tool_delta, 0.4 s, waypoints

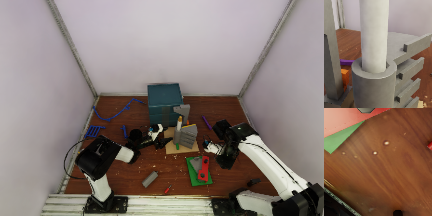R 297 718 265, 11 99 -4, 60 -3 80, 39. L 34 725 423, 93 3 36, 36 -1 -93, 63. Camera 874, 0 77 64, 100 0 0

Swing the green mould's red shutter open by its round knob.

R591483490495484453499 L500500500500500500501
